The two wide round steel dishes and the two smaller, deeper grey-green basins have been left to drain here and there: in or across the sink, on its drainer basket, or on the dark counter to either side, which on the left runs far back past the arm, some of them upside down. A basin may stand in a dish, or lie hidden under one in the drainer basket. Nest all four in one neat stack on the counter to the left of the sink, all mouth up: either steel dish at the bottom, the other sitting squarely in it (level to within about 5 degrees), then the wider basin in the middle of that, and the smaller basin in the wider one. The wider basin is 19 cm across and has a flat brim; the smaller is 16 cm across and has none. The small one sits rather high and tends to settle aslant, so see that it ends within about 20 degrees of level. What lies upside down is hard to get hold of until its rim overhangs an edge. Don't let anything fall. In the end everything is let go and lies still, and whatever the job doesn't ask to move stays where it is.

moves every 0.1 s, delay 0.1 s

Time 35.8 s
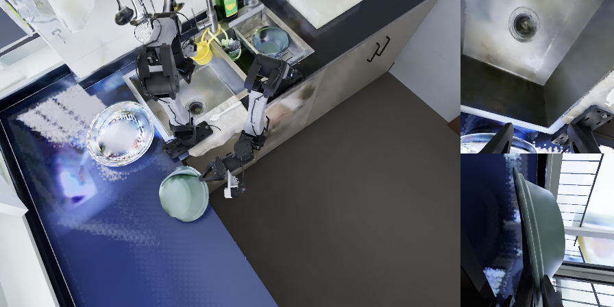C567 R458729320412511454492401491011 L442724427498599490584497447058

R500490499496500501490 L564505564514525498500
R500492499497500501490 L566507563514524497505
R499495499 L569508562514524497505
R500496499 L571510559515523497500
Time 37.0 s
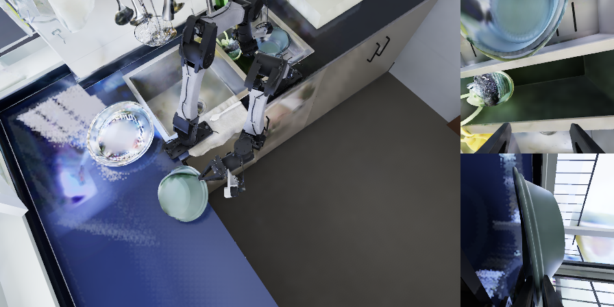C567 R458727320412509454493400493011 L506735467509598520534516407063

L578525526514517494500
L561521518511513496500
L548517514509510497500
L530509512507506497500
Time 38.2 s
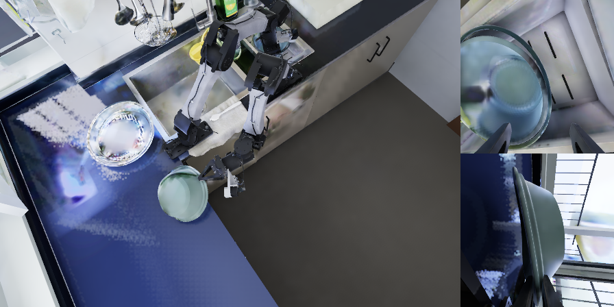C567 R458727320412509454493400494011 L532744474519594529516526405063

L503500500
hold
L499502499
L499502499
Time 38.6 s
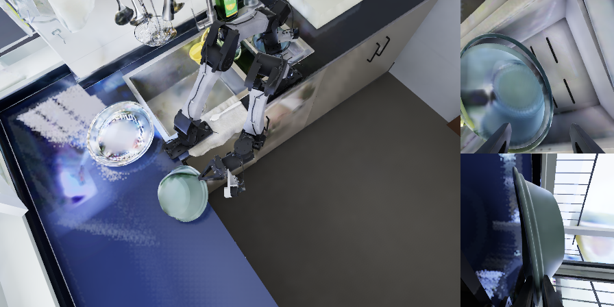C567 R458727320412509454493400494011 L533744475519593530516527405063

L499502499
L499502498
L499501499
L499502499
L499502499
L499502499
L499501499
L499501499
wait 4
L501506501
L504511504500500499500
L505518506500501499496
L507520508
L508517509501500498494
L508515509
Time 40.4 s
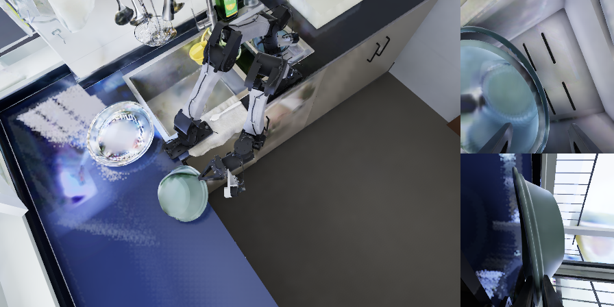C567 R458727320412509454493400494011 L533752475518594528516526405059

L507509509
L507502509502500497500
L505499507502500498460
L504497506501500498460
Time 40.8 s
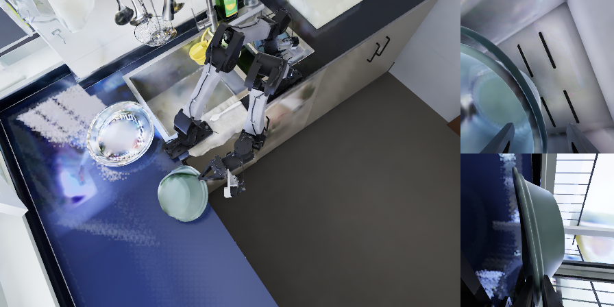C567 R458727320412509454493400494011 L533757475518594528516525405047

L504496506501500498463
L504494506502500498483
L503494504501499498493
L500496502500499499493
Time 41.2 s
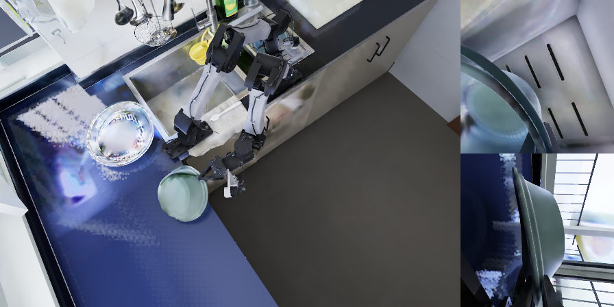C567 R458727320412509454493400494011 L534757476518594529515527405007

L501495502500499499494
L497487498498499500494
L494479494496500502494
L494468493496500502494
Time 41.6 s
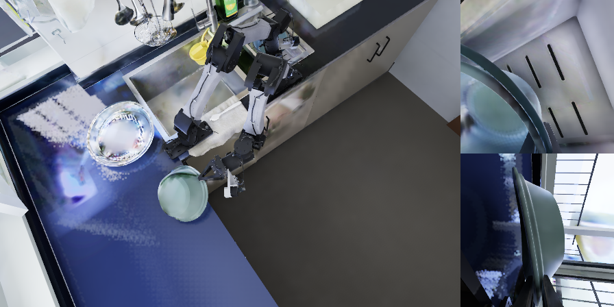C567 R458727320412509454493400494011 L534755476518594528515526405007

L495457493497500502494
L497453496499500500494
L499451498
L500456500501500498494
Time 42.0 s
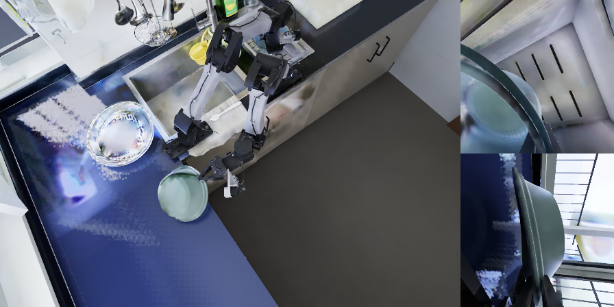C567 R458727320412509454493400494011 L534747476516595527515525404007

L502461502503500497494
L500477499
L498483497
L499483499
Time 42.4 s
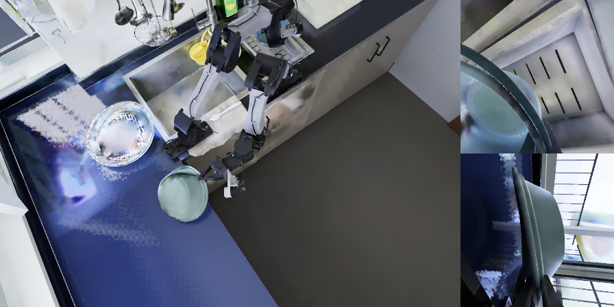C567 R458727320412509454493400494011 L535741477517595528515525404007

L499482500
L500482501502500497494
L500482501502500497494
L500482500
L501483500
L501485500
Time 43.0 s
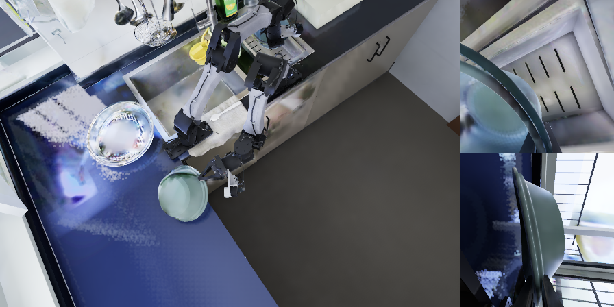C567 R458727320412509454493400494011 L535738477518594529515526405007

L500492499
hold
L499505498
L499507498
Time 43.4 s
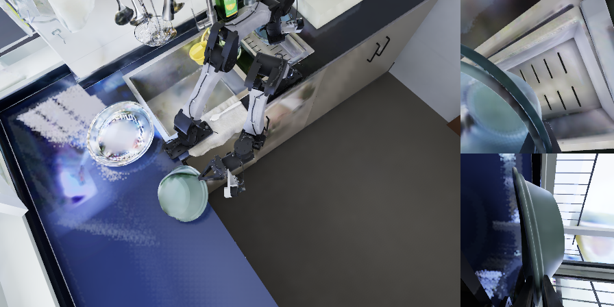C567 R458727320412509454493400494011 L535735477520593530515527405007

L499505499
L499504500
L500502501
hold
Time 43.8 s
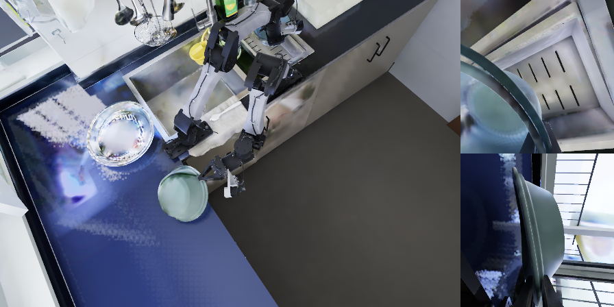C567 R458727320412509454493400494011 L535736476520594529515526405007

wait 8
R507506494502495492490 L485499495496497502494
R514511489505490485490 L469496489493494504494
R522504487504486478490 L448491480489491506494
R528498487504485474490 L434483474487488507494
R533494494503486471490 L428473469487487506494
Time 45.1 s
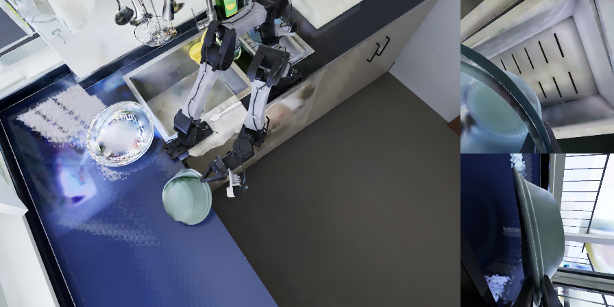C567 R461725318418520447482402491011 L525737474514596523519520404007

R535494500503488469490 L427471466488487505494
R535494510504491467490 L428476460487487505494
R535493517504494466490 L429482456486488506494
R535492528504498464490 L430486453486488505494
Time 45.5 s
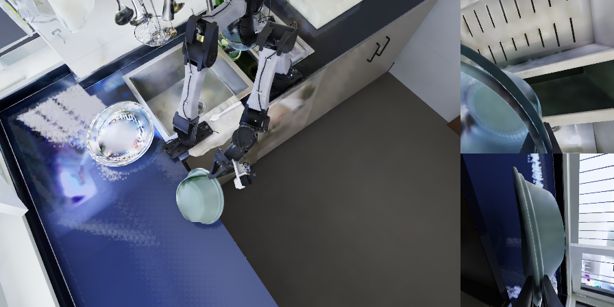C567 R470718319432540438458410488011 L502728467507599515532512406007

R534491536504501463490 L431488450486487505494
R532492549504506462490 L431489447487487504494
R531493558505510462490 L433489446488487503494
R532495567505514461490 L434491444489487503494
